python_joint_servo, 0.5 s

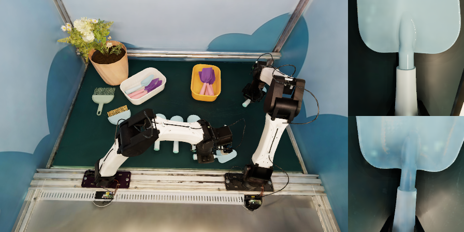R joints -9 126 95 -49 4 31, 445 -400 14, 13 -11 -99, -65 -76 0, 22. L joints -74 124 91 -48 2 9, 108 -123 14, 1 -15 -99, -100 -8 0, 22. Camera -189 27 820, 54 -1 -84, 2 -100 2
right.servo_j([-0.155, 2.207, 1.658, -0.860, 0.069, 0.534])
right.gripper.move(0.022)
left.servo_j([-1.291, 2.159, 1.593, -0.845, 0.035, 0.164])
left.gripper.move(0.022)

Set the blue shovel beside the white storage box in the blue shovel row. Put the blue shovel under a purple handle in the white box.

right.servo_j([-0.160, 2.148, 1.811, -1.129, 0.067, 0.529])
right.gripper.move(0.009)
left.servo_j([-1.287, 2.104, 1.748, -1.096, 0.036, 0.158])
left.gripper.move(0.009)
